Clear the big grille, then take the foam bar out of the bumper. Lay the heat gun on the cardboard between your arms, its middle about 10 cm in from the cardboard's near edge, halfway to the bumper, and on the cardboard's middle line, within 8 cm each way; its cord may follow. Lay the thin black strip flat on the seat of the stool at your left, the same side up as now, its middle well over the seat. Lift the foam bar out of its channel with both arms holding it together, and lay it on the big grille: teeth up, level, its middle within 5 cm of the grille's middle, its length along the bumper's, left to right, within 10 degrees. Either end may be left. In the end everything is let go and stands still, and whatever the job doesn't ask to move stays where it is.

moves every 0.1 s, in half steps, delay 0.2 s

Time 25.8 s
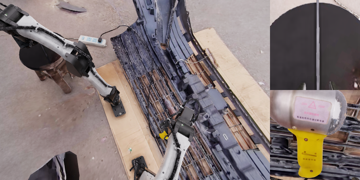C567 R547695269511599504552497415084 L376641374470585543583501556027

R520530524511504494500 L497504501
R519524521509504495500 L497502501
R518520519509502495500 L497504501
R515520515506502496500 L497504501
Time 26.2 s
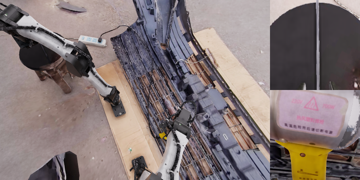C567 R547703270511599503552497415084 L376641374470585543583501556027

R512516512505502498500 L497502501
R512514512 L497504501
R515516511505502498500 L497502501
R513518510 L497502501
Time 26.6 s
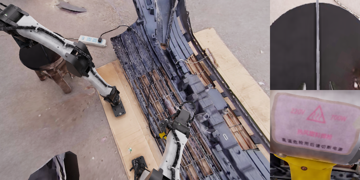C567 R548706271511599504552498415084 L376641374470585543583501556027

R511516509 L497504501
R511508509505502498460 L497504501
R511502509505502498460 L497504501
R510500507505502498460 L497504501
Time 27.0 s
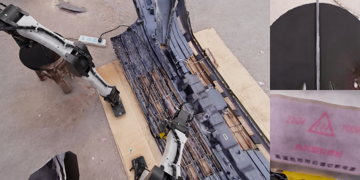C567 R548709271511599504552498415075 L376641374470585543583501556027

R510500507503502497460 L497504501
R509500504503502499460 L497504501
R509500504503502499460 L497504501
R509500504503502499460 L497504501
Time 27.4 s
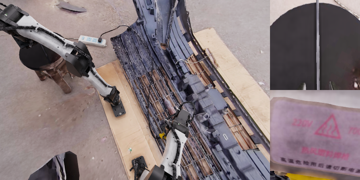C567 R548709272511599505552498415043 L376641374470585543583501556027

R509500504 L497504501
R509500504 L497504501
R509500504 L497504501
R509500504 L497504501
R509500504 L497504501
R509500504 L500504500
R509500504 L500504500
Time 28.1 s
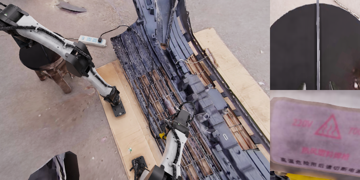C567 R548709272511599505552499414043 L376641374470585543583501556027

R509500504 L500504500
R509500504 L500504500
R509500504 L500504500
R509500504 L500504500
R509500504 L500504500
R509500504 L500504500
R509500504 L500504500
R509500504 L500504500
R509500504 L500504500
R509500504 L500504500
R509500504 L500504500
R509500504 L500504500
R509500504 L500504500
R509500504 L500504500
R509500504 L500504500
R509500504 L500504500
R509500504 L500504500
R509500504 L500504500
R503474503 L529506508498508499500
R499448502 L557506513498514499500
R495430502 L579504518498518499500
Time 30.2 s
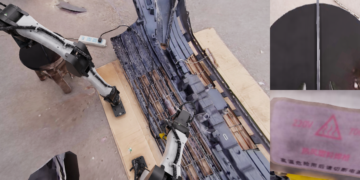C567 R548709272511599506552499414043 L376641374470585543583501556027

R482406501502502494490 L591476526502522510506
R474388506508502492490 L596460530506524516506
R467372512513500490490 L599462529506526516500
R471382516517500490490 L573472522505520513500
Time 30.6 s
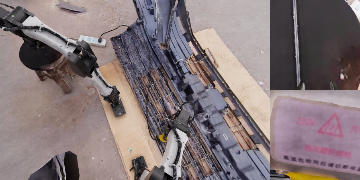C567 R546706269508600499550495414043 L387646375480589541587497550031

R453406508515502489490 L571480523504520510500
R434430496512506492490 L575486523504520510500
R415440490511506494490 L589486525503522508500
R433448489511506494490 L575480519504518510500
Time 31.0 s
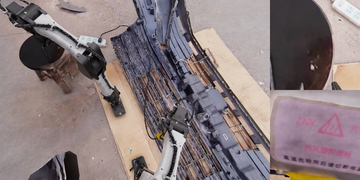C567 R541696270510600501550496414043 L399645378483588543592498540033

R433460483511510494490 L574478516504516510505
R431472479509512493490 L579486514503516508505
R416476478509512493490 L590490518501518507500
R434474481511510494490 L571488512502512510500
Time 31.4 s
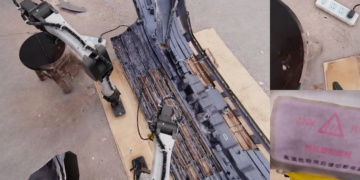C567 R530693269510599502550497414043 L410644382487588545595499531035

R439472481511514494490 L569488507501510509500
R437474480511516494490 L571490506501510507500
R425476477509516493490 L582494511500512506500
R439476479509512495490 L568494505501508507500
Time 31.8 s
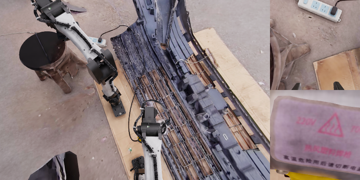C567 R516693267511599502549496413043 L424644386493588546598499518038

R451486477509516495490 L566494502501508507506
R454496476507516494490 L569494501501508507506
R446504473507514494490 L583496505501512507500
R455500483509510495490 L565494501501508507500
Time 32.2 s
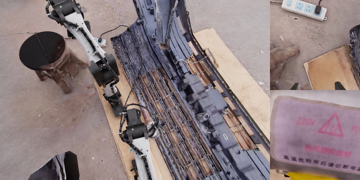C567 R504694265511599502546497411043 L437644388498589546600499507042

R470512494509510495490 L561496495501506507500
R478526500509510495490 L565498495501508507500
R479538498509506495490 L580500495501514507500
R482526501510502496490 L561498493504508506500
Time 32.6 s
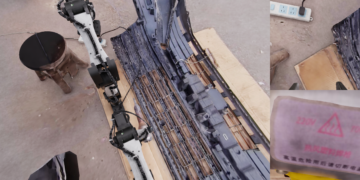C567 R497698261512599501543496410043 L449645390502589545600499497043

R486520507512502497490 L558498492504508506500
R489520511512502497490 L562500492504508506500
R491528507510500496490 L577500491504514506500
R493520506509498495490 L560498493506510507500
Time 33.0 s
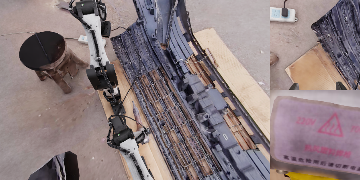C567 R494705260512599501541496409043 L461646390507590542599499485043

R497510507509498495490 L554498490508508506500
R498504510510498496490 L559500490508510506500
R499506508509498495490 L575502488508516506500
R503502503507498494490 L556498491508510506500
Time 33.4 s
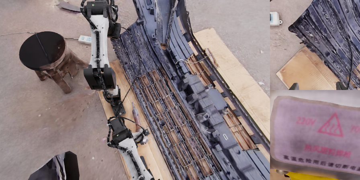C567 R493711260512599502540497409043 L474648389512591539596499473043

R503502503507498494490 L554500490509510504500
R503504503507496494490 L559500490509512504500
R503508503507496494490 L573504485509516504500
R503504503505496493490 L556500491512512503500
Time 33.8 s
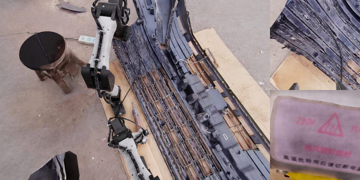C567 R493713260511599502540498408043 L486649387516592536592499461043

R503502503507496494490 L554504490510510502500
R502504505507496494490 L559504490509510504500
R503508503507496494490 L573506485509516504500
R503504503505496493490 L557506489507510503500
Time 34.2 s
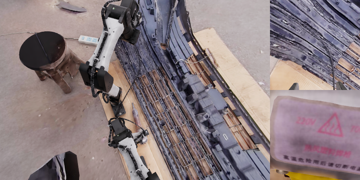C567 R493716260511599502540498408043 L497651384520592533586499450043

R504504500503496493490 L553512492507508503506
R504504500503496493490 L559516490505510504506
R504504500503496493490 L575520482505514504500
R504504500503496493490 L561516489505510504500
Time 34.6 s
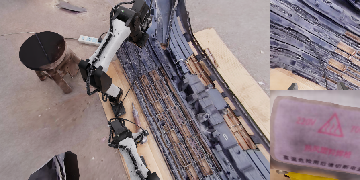C567 R493717260511599503540498408043 L508652379524592531580499440047

R504504500503496493526 L557514487506508502500
R504504500503496493526 L560514482507508503500
R504504500503496493523 L574516475507514505500
R504500491500496494500 L560514482507510503500
